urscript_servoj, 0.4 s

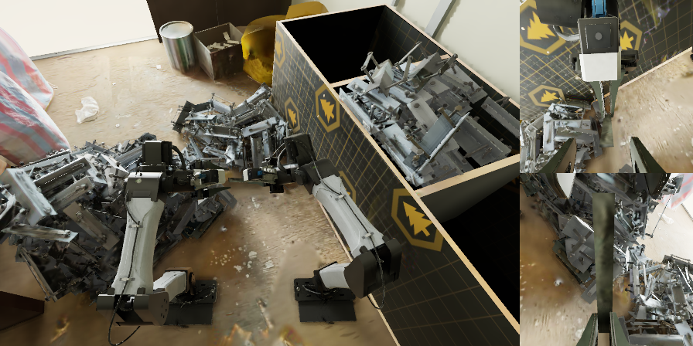R joints 23 77 75 -46 -45 -69, 264 8 284, 16 84 -52, 89 10 44, 11. L joints -1 65 78 -65 62 80, 227 79 349, 27 -89 -37, -88 -7 -47, 47. Camera -166 0 964, 56 -2 -83, -2 -100 1
servoj([0.3932, 1.3404, 1.3092, -0.8070, -0.7911, -1.2106]) # right
rq_move(224) # right
servoj([-0.0173, 1.1397, 1.3631, -1.1387, 1.0834, 1.3876]) # left
rq_move(124) # left

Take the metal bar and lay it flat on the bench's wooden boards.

rq_move(255) # right
servoj([-0.0900, 1.1128, 1.3006, -1.0135, 1.0182, 1.2402]) # left
rq_move(126) # left
